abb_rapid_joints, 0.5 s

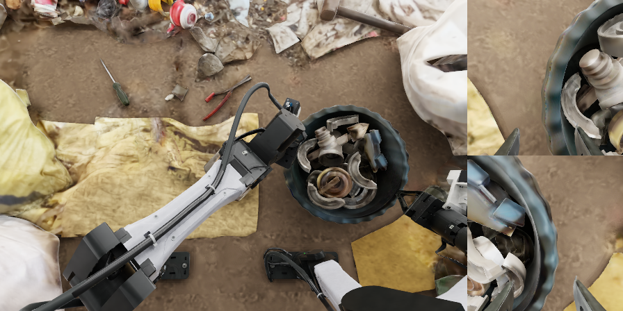R joints -70 82 64 -61 -30 -40, 175 -443 154, 54 0 -84, -38 -89 -24, 53. L joints -47 103 76 -23 4 -23, 322 -148 142, 41 -52 -75, -49 -82 30, 49. Camera 141 -2 710, 25 -2 -97, 0 -100 2
T_ROB_R: MoveAbsJ [-70.4,82.0,64.5,-60.9,-30.2,-39.8], vmax, fine, tool0;
T_ROB_R: g_MoveTo 53.2;
T_ROB_L: MoveAbsJ [-47.0,102.7,75.9,-22.6,3.7,-23.0], vmax, fine, tool0;
T_ROB_L: g_MoveTo 49.2;

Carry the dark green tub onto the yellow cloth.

T_ROB_R: MoveAbsJ [-69.4,82.7,63.1,-58.4,-29.8,-38.6], vmax, fine, tool0;
T_ROB_R: g_MoveTo 54.2;
T_ROB_L: MoveAbsJ [-47.4,104.7,76.5,-21.6,3.5,-23.2], vmax, fine, tool0;
T_ROB_L: g_MoveTo 50.1;
